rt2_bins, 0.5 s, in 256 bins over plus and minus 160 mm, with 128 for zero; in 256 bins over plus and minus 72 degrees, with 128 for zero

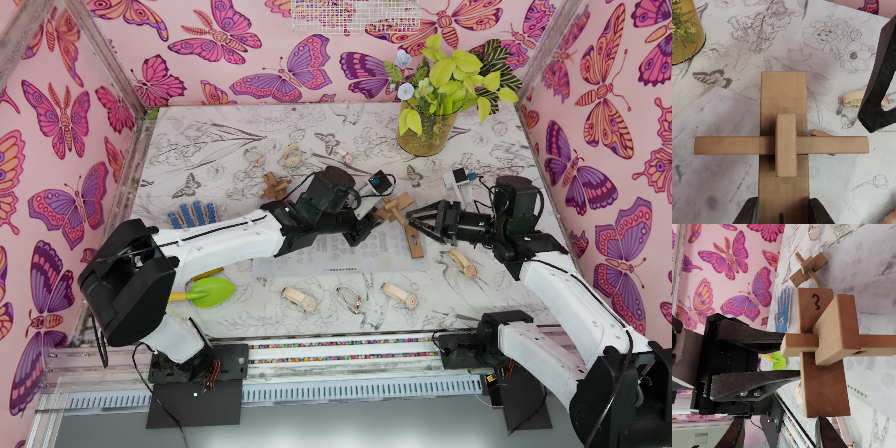R 227 -146 185, 35 89 -28, 18 -37 -91, 40. L 256 -76 155, 35 -74 -57, -90 -44 2, 27. Camera -130 30 825, 48 -3 -88, -4 -100 1

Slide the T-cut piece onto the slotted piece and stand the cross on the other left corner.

0 109 120 128 128 128 128 146 129 129 127 128 128 128 215
